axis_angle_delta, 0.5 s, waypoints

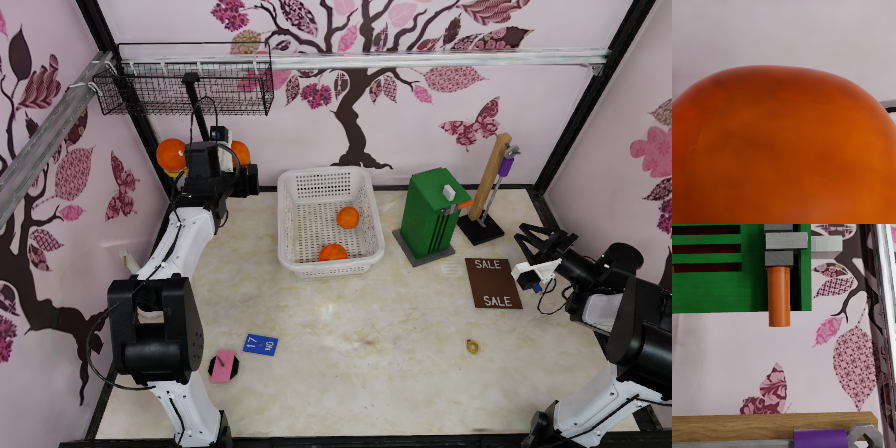R 395 -340 208, 77 63 1, -1 1 100, 34. L 543 303 273, 90 -7 -42, -8 -100 1, 93. Camera -139 77 873, 65 -1 -76, -2 -100 -1

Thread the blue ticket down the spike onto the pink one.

right position: 0.0 0.0 0.0; rotation: -0.64 -0.77 -0.02 0.2; gripper: 3.4
left position: -8.8 0.1 1.9; rotation: 0.55 0.01 -0.84 6.9; gripper: 9.4
